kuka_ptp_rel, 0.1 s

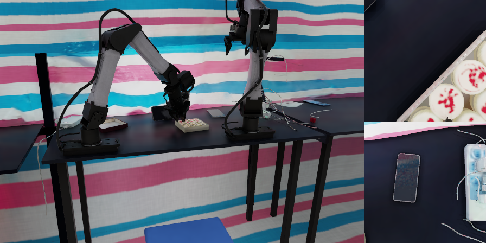R joints -14 77 99 -84 -6 -12, 274 -357 324, 49 -1 -87, 0 -100 1, 92. L joints -67 110 65 -20 -14 -27, 205 -66 32, 40 -28 -88, -60 -80 -2, 25. Camera -940 205 377, 93 -23 -29, -24 -97 0

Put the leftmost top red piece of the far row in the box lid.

L: PTP_REL {A1 0.00, A2 -0.82, A3 -0.13, A4 -0.06, A5 0.11, A6 -0.06}
L: GRIP(17.8)
